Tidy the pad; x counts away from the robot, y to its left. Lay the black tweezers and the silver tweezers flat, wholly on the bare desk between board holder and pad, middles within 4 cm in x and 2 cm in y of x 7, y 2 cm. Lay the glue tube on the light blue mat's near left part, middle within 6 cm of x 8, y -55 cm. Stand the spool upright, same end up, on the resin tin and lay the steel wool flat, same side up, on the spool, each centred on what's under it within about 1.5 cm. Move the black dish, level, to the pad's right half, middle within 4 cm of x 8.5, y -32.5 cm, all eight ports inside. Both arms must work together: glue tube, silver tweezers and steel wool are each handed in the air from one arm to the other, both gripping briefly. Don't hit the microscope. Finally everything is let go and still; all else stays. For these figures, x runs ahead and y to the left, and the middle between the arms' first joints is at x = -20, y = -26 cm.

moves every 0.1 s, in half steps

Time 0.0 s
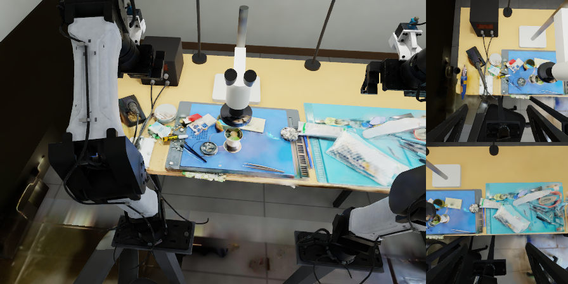C552 R597608367506588547599499489095 L455608382505587548599500490095

L508520512501524506482
L515542524501548513482
L524588535496576521473
L530616543493596527482
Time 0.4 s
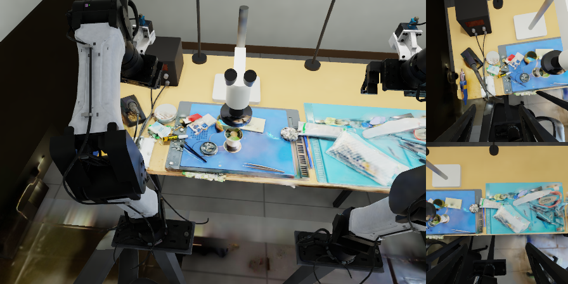C552 R597608367506588547599499489095 L456615383508589545597504474069

L536638545489608529473
L541644547489612529482
L538646545490614526480
L532646543492614526489
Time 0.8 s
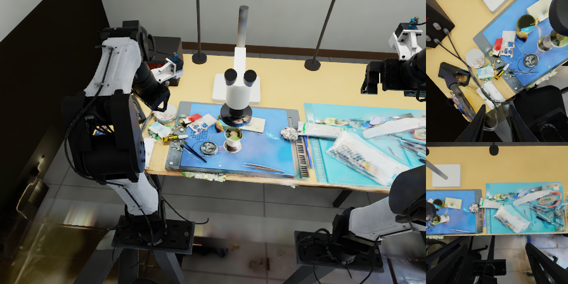C552 R597608367506588547599499489095 L461643389514596523566508425035

L521648537490610522494
L513650529487606519500
L506620517486578513500
L502588505485552507500
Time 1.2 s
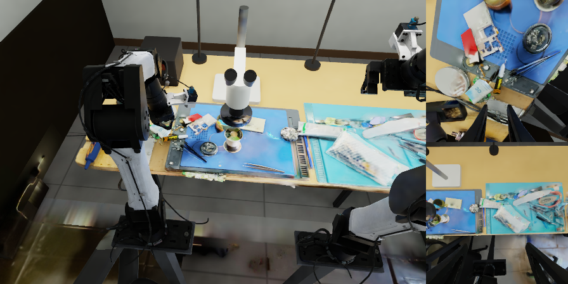C552 R597608367506588547599499489095 L462666392514599506526502403033

L502544499493530503500
L505518496496518502500
L506508493496510502500
L507506490496508500500
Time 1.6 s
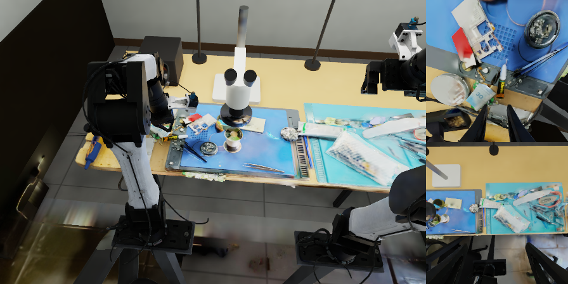C552 R597608367506588547599499489095 L462669394513599506518503402033

L506506489495506498500
L504506489495504498500
L504506489493504499500
L505506487493504499500
L505506487493502499500
L505506487493502499500
L505506487493502499500
L505506487493502499500
L505506487493502499500
L503506488493502499500
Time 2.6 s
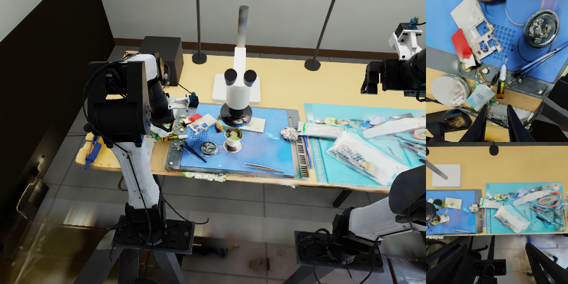C552 R597608367506588547599499489095 L462669394513599505517503401033

L504506489495502498500
L503504492
L504502494
L504502494
L504502494
L504502494
L504502494
L504502494
L504502494
L502502495
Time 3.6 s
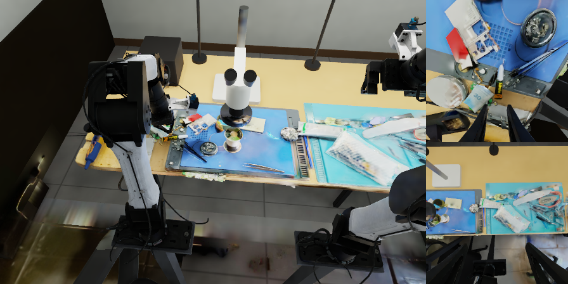C552 R597608367506588547599499489095 L462670393513599503516501401033

hold
hold
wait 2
L503516507503502497500
L503534512505502496500
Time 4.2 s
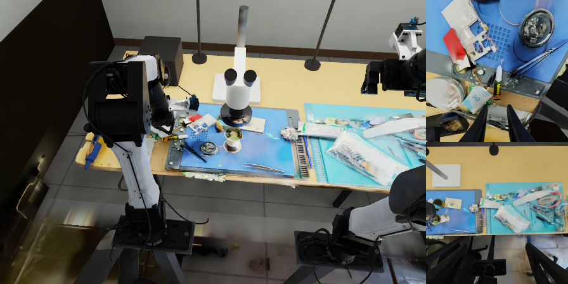C552 R597608367506588547599499489095 L463671392514599502515500401033

L500556509503502497500
L497568508501500497500
L498550510
L497528512504500500500
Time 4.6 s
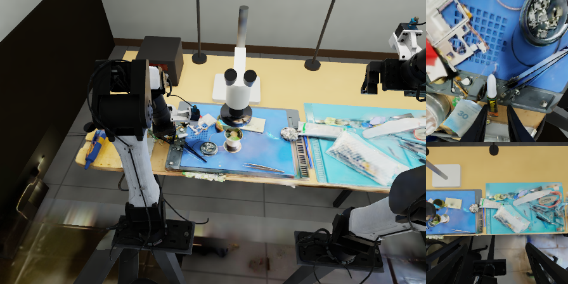C552 R597608367506588547599499489095 L463680390515599498514496401033

L497506517506500499500
L497500517506498499500
L498500514
L497500512
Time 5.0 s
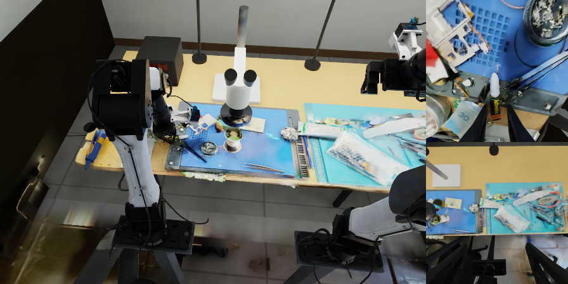C552 R597608367506588547599499489095 L463681391515599499514497401033

L497500512
L498500510
L498500510
L498500510
L496500511
L498500510
L497500508
L497500508
L497500508
L497500508
L497500508
L497500508
L497500508
L497500508
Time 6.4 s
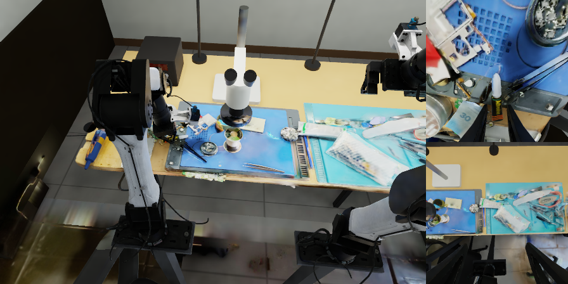C552 R597608367506588547599499489095 L463681391516599500514498401033

L496498506
L498498505
L497498503
L497498503
L497498503
L497498503
L497498503
L497498503503500501467
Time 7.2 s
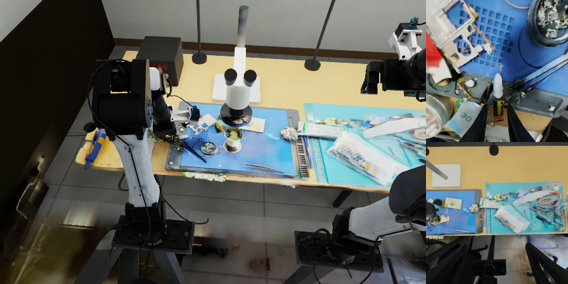C552 R597608367506588547599499489095 L463681392516599501514499401025

L497498503501500502467
L499498503500500500484
L498498501500500500484
L498498501500500500484
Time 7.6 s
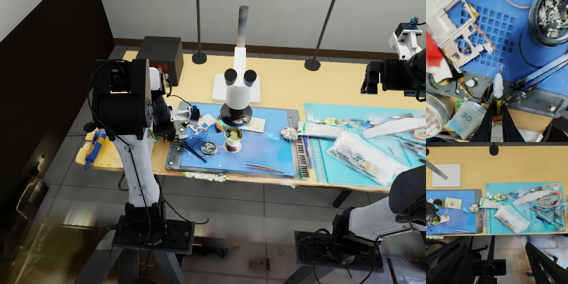C552 R597608367506588547599499489095 L463681392516599501514499401017

R487502515510486489489 L502486495497500499490
R474504529522470475489 L506476489494500496490
R428514535534444463483 L524454471485494487490
R392516538543426454489 L542434457479488479490
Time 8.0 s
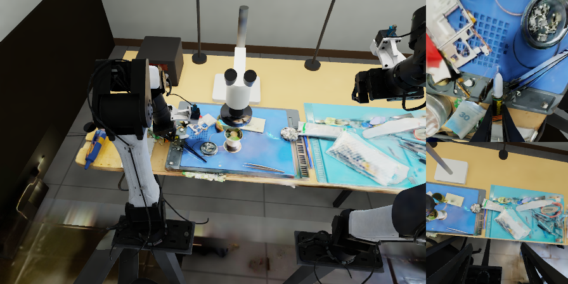C552 R589613368505584553599490507076 L465679390519598497515494401017

R365520536549414452483 L573410434468482468490
R360522539551412453488 L598390416461478458490
R358524540551410453483 L611382411459480453490
R351526540550410456488 L617384408459482453490
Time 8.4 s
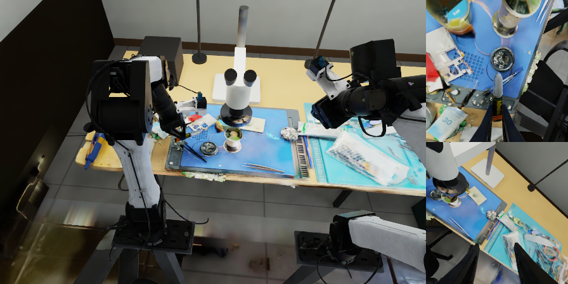C552 R563623369488574566579466552055 L477667381537592485521476405017

R346524538553408457483 L588412428469490466490
R345524535554406458488 L563436450481496478490
R342524529556404459484 L533458472490498487490
R337524527555402462490 L519468483497498493490
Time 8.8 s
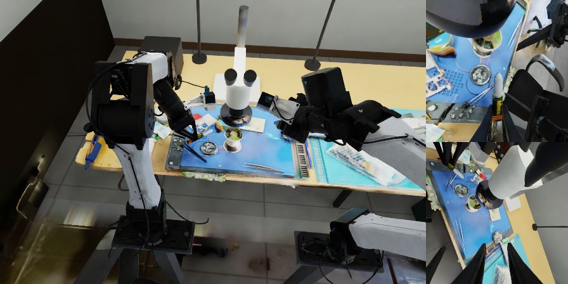C552 R538634371467567567534442574033 L485660375547585477520464409017

R333526524556402464495 L512472488
R332522521556400464500 L509476491
R336526516551402466500 L509476491
R341530512547404468500 L507478492
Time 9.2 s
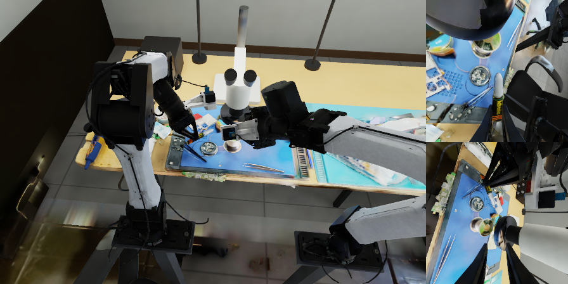C552 R515646372449565557483428567031 L486660375548585477521463409017

R378526511533428476500 L507478492
R408514510522450486500 L507478492
R445490509516472497500 L507478490
R466480507512484501500 L507478492
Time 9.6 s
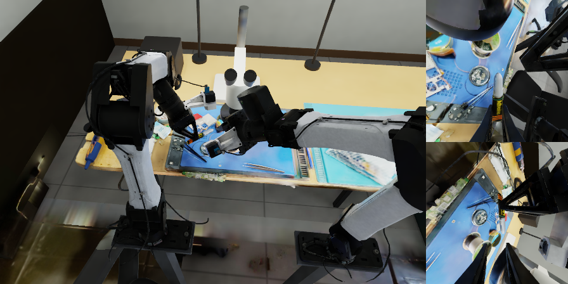C552 R503652373443567548461427555031 L486659374548584477521463409017

R478478505509490505500 L507480492
R480478505507494506500 L506484495
R482480504506494504500 L506486495
R482482504504496505500 L506486495
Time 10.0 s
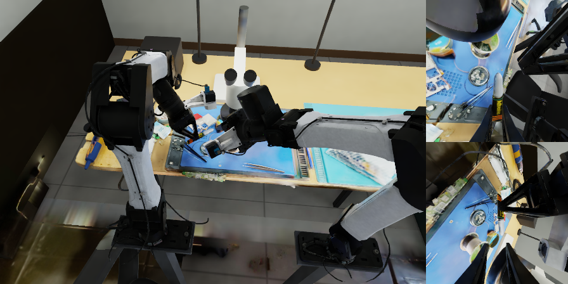C552 R503652373443566549460426553031 L486659374548584477521463409017

R484482503504496505500 L506486495
R484482503504496505500 L505486496
R484482503504496505500 L505486496
R484482503504496505500 L505488496
R484484503504496505500 L504490498
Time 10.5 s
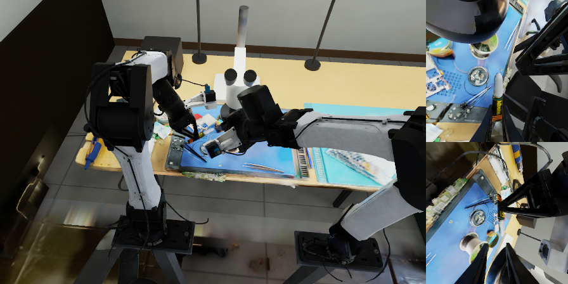C552 R503652373442566549460425553031 L486658374549584477520463409017

R484484503503496503500 L504490498
R486484502 L504490498
R488488503 L504490498
R491492500 L504490498
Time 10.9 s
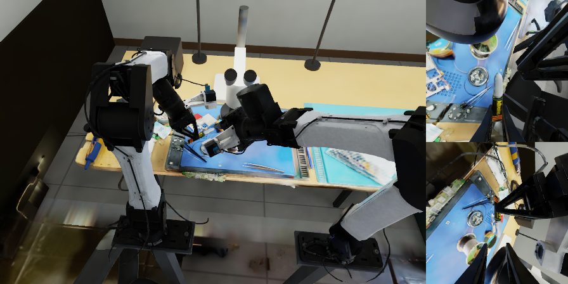C552 R502650374442565549460424552031 L486658374549584477520463409017

R491494500 L504492498
R491494500 L502494499
R492494501
R492494501
R492494501
R494496501
R494496501
R493496499
R493496499
R493496499
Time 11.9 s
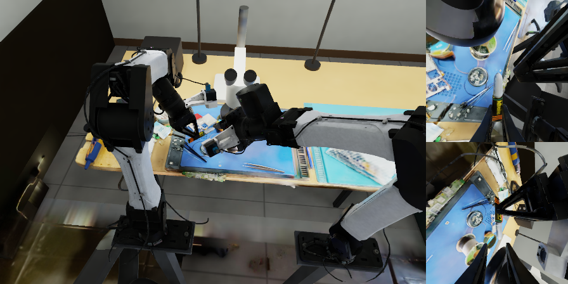C552 R501650374441564549460424552031 L486657374549584477520464409017

R494496501
R496496500
R496498500
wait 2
R485500507502498505500
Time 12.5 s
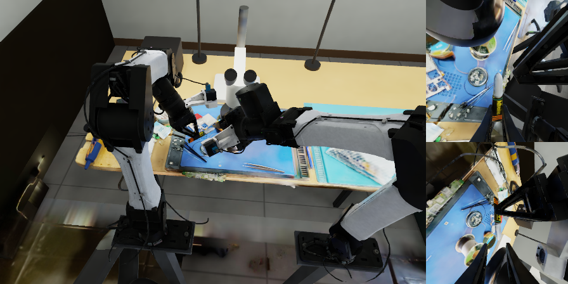C552 R501650374441564549460424551031 L487657374549584477520464409017

R473498514506498508500
R462510519506498508500
R457518521505498506500
R469516518502498505500
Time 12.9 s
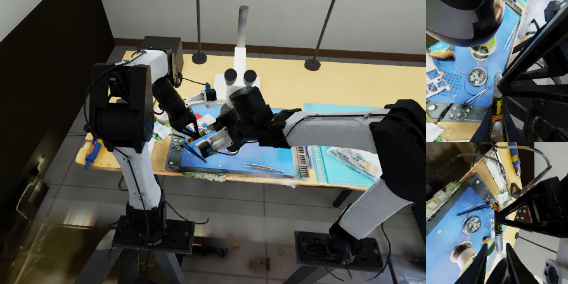C552 R497653375440564548460424550031 L487657374549584477520464409017

R480512513502500504500
R491498509
R492492506
R494492505
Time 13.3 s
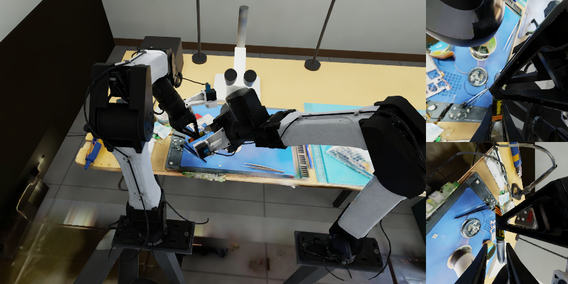C552 R495656376439563548460423550031 L487657374549584477520464409017

R495492504
R495494504
R497494503
R497494503
R497496503
R497494503
R497494503
R497496503
R497496503
R497496503
R497496503
R497496503
R496496502
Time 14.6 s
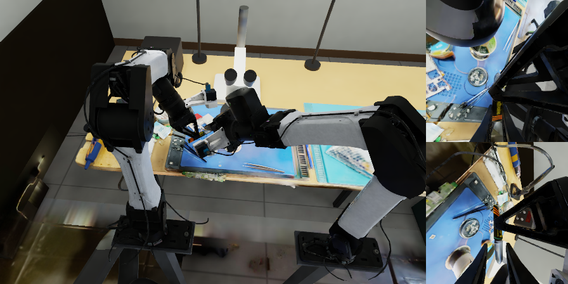C552 R495655377439563549460423550031 L487657374549584477520464409017

R498498501
R498498501
hold
hold
R498500501498502501470
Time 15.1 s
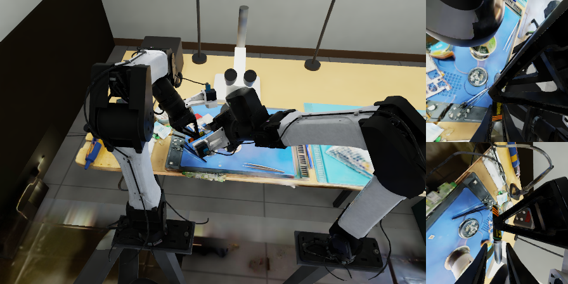C552 R495655377439562549460423549022 L487657374549584477520464409017

R498498501498502501470
R500500500498502501488
hold
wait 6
L501502497499500498518
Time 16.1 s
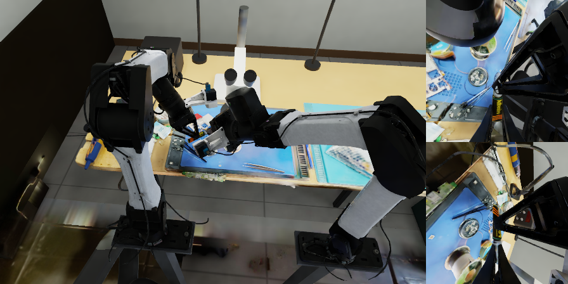C552 R495655377439563549460423550006 L486657374549584477520464409017

L501502497499500498518
L501502497499500498515
L499502498
hold
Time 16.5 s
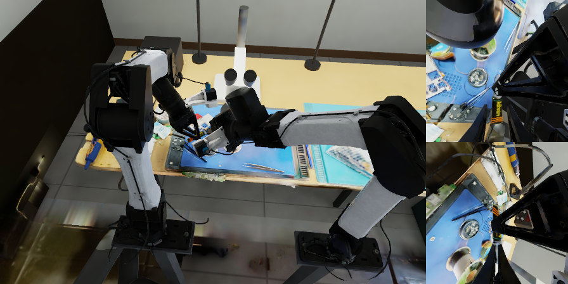C552 R494655377439563549462423551006 L487656374549584477520464409033

L497504499
R503502501 L483492501502508505500
R503504501500500500496 L471482504506514508500
R520504500498512505496 L460488509517536519500
R538504501493522510496 L450504511524556529500
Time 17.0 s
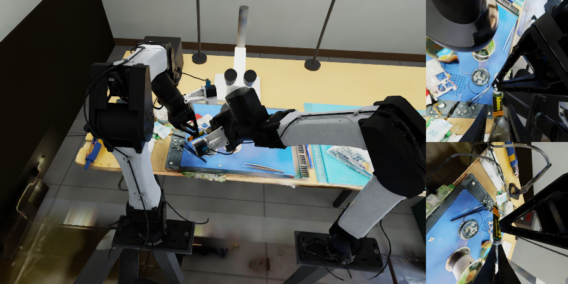C552 R495655377439562549464423552005 L485653375546586479513470406033

R589520484481544517496 L454538519538578540494
R635528468472560521496 L461562531547592547494
R666534454465570524496 L472574535553602549494
R673538451461574526496 L471576539553602551500
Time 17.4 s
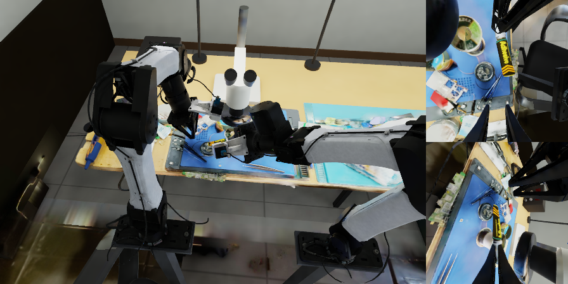C552 R514659371447563557487428568005 L483660377522596483475489404026

R671548445459572527496 L473570536553598549500
R670560439454570525496 L476560535554594546500
R667564436455566522496 L480544520540572535500
R659564435455560522496 L486532508527550525500
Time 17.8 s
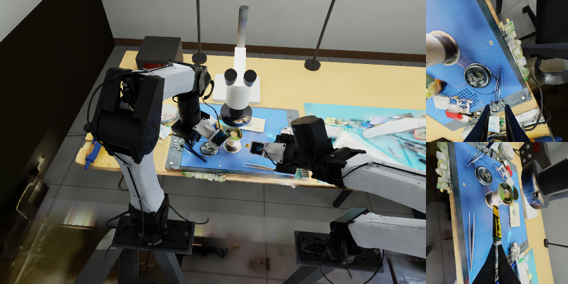C552 R541663365461566565525440576005 L483669377501600497437499422026

R654558442456560529496 L486518513517528519500
R645554446456558533496 L485512511513514514500
R645546461464558532496 L484508514509508511500
R643538471472554530496 L483506510507504510500
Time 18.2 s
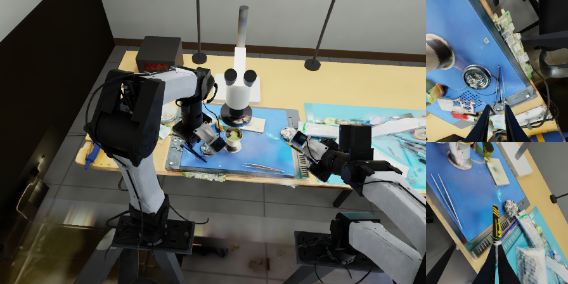C552 R571666363479570569563456564005 L483670377499600502431500427026

R646546474475554527496 L484506507504504509500
R646552478474554525496 L485506507504504509500
R600558484480538520496 L485506507504502509500
R559560491490520513496 L485506507504502509500
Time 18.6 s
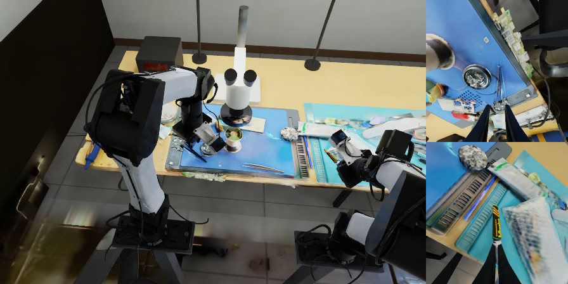C552 R595676360493579561587475542005 L483670378498600502431500428026

R514548492497504508496 L485506507504502509500
R495536489498498505496 L485506507504502509500
R486522489500494504496 L485506507504502509500
R486514489500494504496 L485506507504502509500
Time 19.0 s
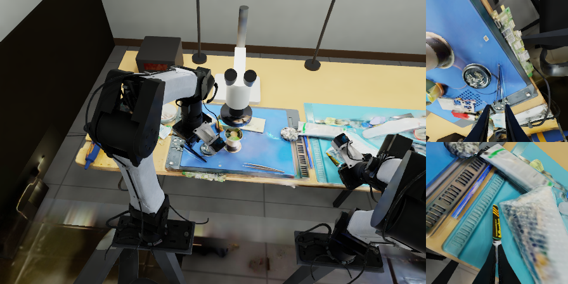C552 R597680360494580560588476541005 L483670378497600503431500428026

R485514487498494505496 L486506504503502507500
R482514484498494505496 L490506502
R482514484498496505496 L494504501
R484514483498496505496
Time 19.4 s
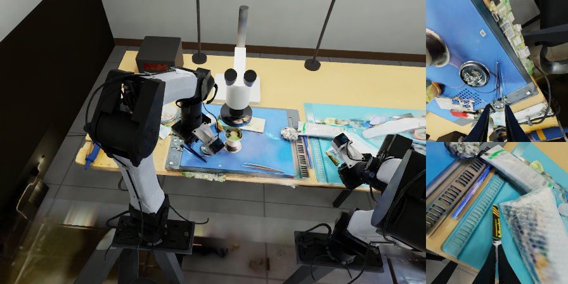C552 R597680360493579560588476541005 L482671378495600504430499428026

R484514483498496505496
R485512485498496505496
R485512485498496505496
R485512485498496505496
R485512485498496505496
R484512483498496505496
R484514483496496506496
R485510487497496503496
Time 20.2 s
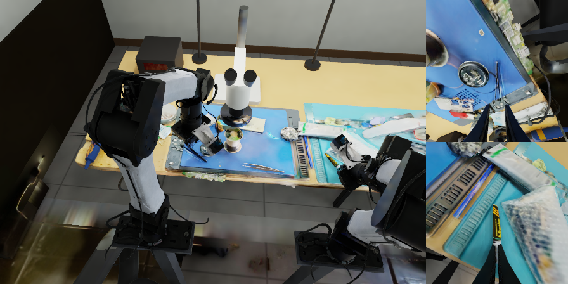C552 R596681360493579560588477541005 L481671378495600504430499428026

R489508490
R489508490
R491508489
R491508489
R491508489
R491508489
R491508489
R491506491
R490504492
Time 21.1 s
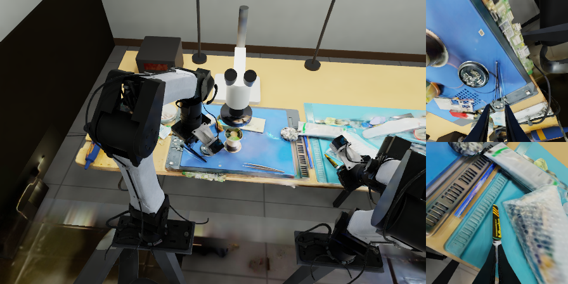C552 R596682359492580560588477542005 L481671378495600504430499428026

R490504492
R492504493
R494504492
R494506492
R492506493
R492506493497498503518
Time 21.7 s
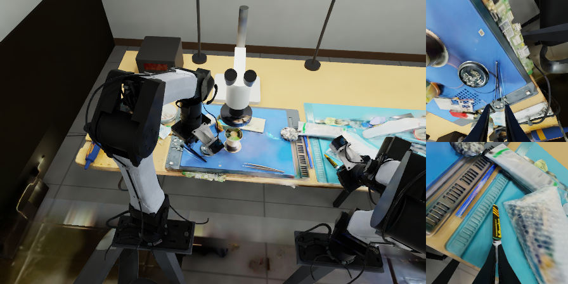C552 R596681359492579560588477542007 L481671378495600504430499428026

R492506493497498503518
R494506492497498503513
R495506494
R495506494
